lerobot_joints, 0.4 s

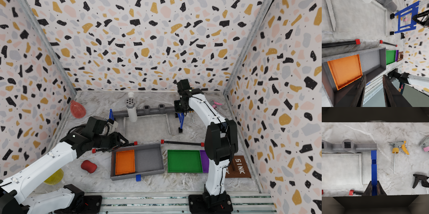R joints 15 112 99 -53 4 8, 455 -195 154, 41 3 -91, 11 -99 1, 10. L joints -26 66 46 -34 25 -43, 234 106 167, 30 -62 -72, 2 -75 66, 34. Camera -128 -58 873, 64 -2 -77, -1 -100 1
{"right_j1.pos": 14.9, "right_j2.pos": 111.8, "right_j3.pos": 98.7, "right_j4.pos": -53.2, "right_j5.pos": 4.1, "right_j6.pos": 7.8, "right_grip.pos": 11, "left_j1.pos": -26.4, "left_j2.pos": 65.8, "left_j3.pos": 46.2, "left_j4.pos": -33.7, "left_j5.pos": 24.9, "left_j6.pos": -42.8, "left_grip.pos": 37}

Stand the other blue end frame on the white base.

{"right_j1.pos": 15.5, "right_j2.pos": 111.9, "right_j3.pos": 99.1, "right_j4.pos": -53.5, "right_j5.pos": 3.8, "right_j6.pos": 8.2, "right_grip.pos": 0, "left_j1.pos": -26.4, "left_j2.pos": 65.8, "left_j3.pos": 46.2, "left_j4.pos": -33.7, "left_j5.pos": 24.9, "left_j6.pos": -42.8, "left_grip.pos": 37}
